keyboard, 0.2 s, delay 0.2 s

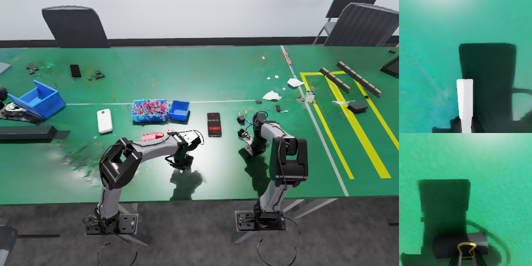R 266 963 469, 2 100 0, 79 -1 61, 14. L -80 976 408, 1 100 0, 94 -1 -33, 11. Camera 989, 0 85 52, 100 0 0

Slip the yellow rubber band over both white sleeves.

R> a18 r33 s2 i4 q1 j1 x3 L> r26 i7 e3 l6 x3
